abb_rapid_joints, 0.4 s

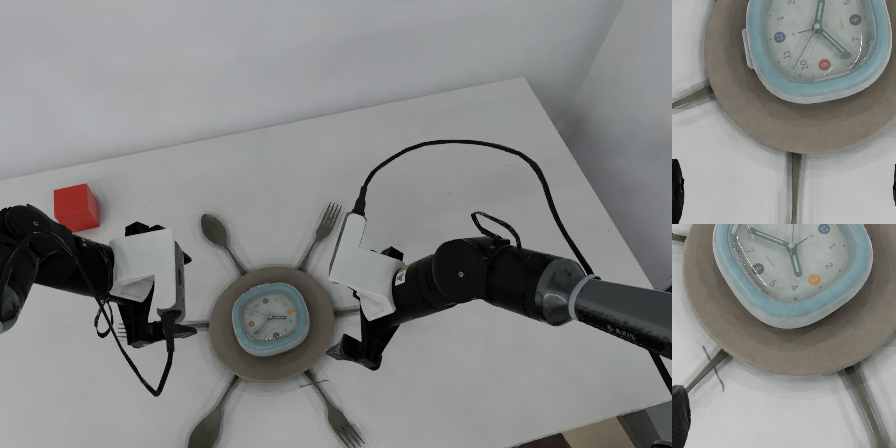R joints 34 92 -52 37 30 -56, 276 -40 101, 24 49 -84, 87 -49 -3, 89. L joints -4 104 -74 -37 65 107, 352 158 117, 5 -52 -86, -99 8 -10, 89. Camera 13 44 770, 51 -13 -85, -25 -97 0
T_ROB_R: MoveAbsJ [33.5,92.2,-52.5,37.0,30.0,-56.1], vmax, fine, tool0;
T_ROB_R: g_MoveTo 88.6;
T_ROB_L: MoveAbsJ [-4.4,103.7,-73.9,-36.6,64.9,106.6], vmax, fine, tool0;
T_ROB_L: g_MoveTo 88.8;

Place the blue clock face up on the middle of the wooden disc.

T_ROB_R: MoveAbsJ [33.3,91.8,-53.0,36.8,28.8,-56.2], vmax, fine, tool0;
T_ROB_R: g_MoveTo 88.8;
T_ROB_L: MoveAbsJ [-4.6,104.3,-73.2,-36.7,64.9,107.0], vmax, fine, tool0;
